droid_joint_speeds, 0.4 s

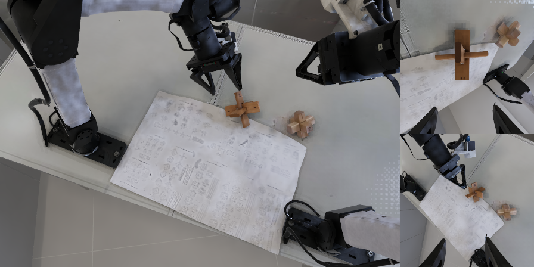R joints 33 76 98 -87 -19 1, 186 -123 316, 16 50 -85, 62 -72 -30, 45. L joints -35 102 75 -57 42 -40, 217 24 123, -31 -59 -74, 15 -80 58, 64. Camera -136 -52 715, 35 14 -93, 37 -93 0

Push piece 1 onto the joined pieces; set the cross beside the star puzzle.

[0.00, 0.00, 0.00, 0.00, 0.00, 0.00, 0.50, 0.01, -0.01, 0.00, 0.00, 0.00, 0.01, 0.30]
